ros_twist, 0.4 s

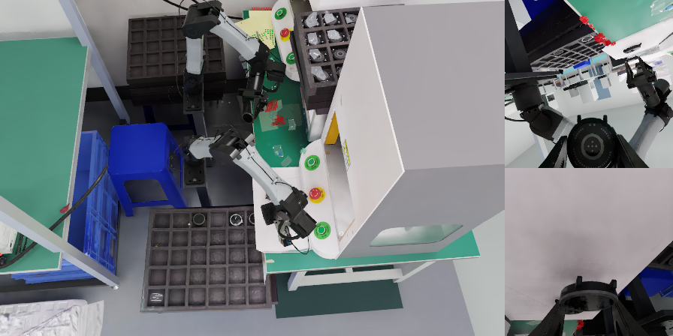R 265 -402 45, -14 30 -95, -97 -25 6, 45. L 211 -50 117, -26 -89 -39, 87 -38 30, 45. Camera 152 -873 1353, 4 44 -90, 100 -8 0

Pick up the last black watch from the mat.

right_twist: {linear: {x: -0.001, y: -0.001, z: 0.000}, angular: {x: -0.01, y: 0.00, z: 0.00}}
right_gripper: {position: 0.039}
left_twist: {linear: {x: 0.008, y: 0.002, z: 0.004}, angular: {x: -0.06, y: 0.06, z: 0.02}}
left_gripper: {position: 0.039}
